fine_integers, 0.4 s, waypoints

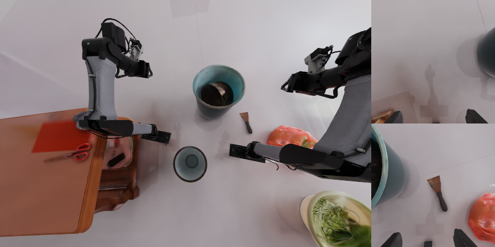R 278 -351 490, 44 3 -90, -2 -100 -4, 51. L 281 336 491, 47 -4 -88, -2 -100 3, 63. Camera -81 0 916, 27 15 -95, 20 -98 -10
27843,-35058,48991,-30260,514,-6967,5098,28094,33639,49126,30114,-104,7518,6286

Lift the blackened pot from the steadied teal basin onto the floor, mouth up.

32253,-25532,38875,-28765,5386,-1648,4992,33632,19121,46007,25830,5294,7464,6172
